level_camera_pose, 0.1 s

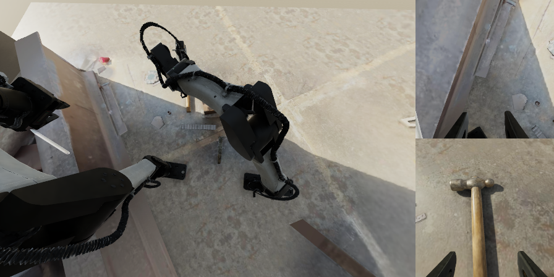R -126 461 390, -3 71 70, 100 4 1, 65. L -444 283 149, -32 89 31, 65 -3 76, 39. Camera 565, -6 98 21, 100 6 0
R468615348497571570600504501065 L389571287468589531565497576039

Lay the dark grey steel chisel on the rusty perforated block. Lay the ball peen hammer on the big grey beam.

R473617337499581559600500502066 L395568290463586535564497576039
